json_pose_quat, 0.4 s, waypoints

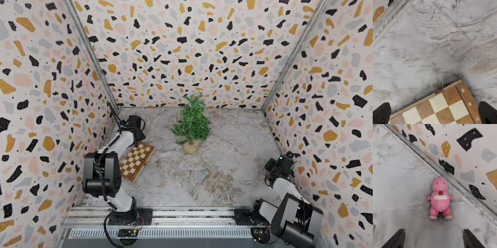R 240 -481 67, 55 -55 -63, -70 -72 2, 66. L 375 366 98, 40 37 -84, 64 -76 -3, 92. Camera -130 67 873, 64 -3 -77, 0 -100 4
{"right": {"position": [0.240, -0.481, 0.067], "rotation": [0.171, 0.837, -0.334, 0.397], "gripper": 0.066}, "left": {"position": [0.375, 0.366, 0.098], "rotation": [0.111, -0.902, -0.325, -0.260], "gripper": 0.092}}

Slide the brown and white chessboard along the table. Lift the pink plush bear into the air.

{"right": {"position": [0.238, -0.494, 0.063], "rotation": [0.164, 0.835, -0.336, 0.403], "gripper": 0.065}, "left": {"position": [0.371, 0.385, 0.089], "rotation": [0.083, -0.879, -0.449, -0.139]}}
